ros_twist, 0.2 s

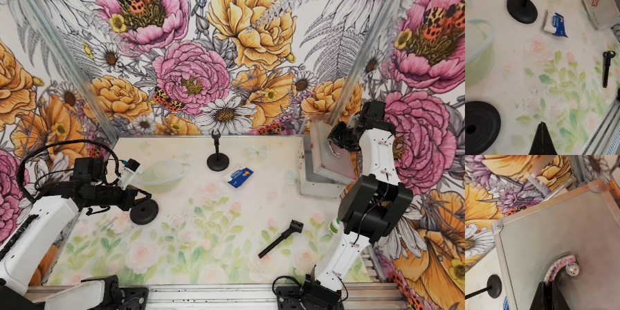R 498 -459 236, 66 12 -74, -43 -75 -50, 11. L 269 221 193, 36 -62 -70, -53 -75 39, 0. Camera -68 -61 797, 65 -1 -76, -1 -100 0

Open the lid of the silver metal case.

right_twist: {linear: {x: 0.002, y: 0.001, z: 0.004}, angular: {x: -0.01, y: -0.01, z: 0.02}}
right_gripper: {position: 0.000}
left_twist: {linear: {x: 0.000, y: 0.000, z: 0.000}, angular: {x: 0.00, y: 0.00, z: 0.00}}
left_gripper: {position: 0.000}
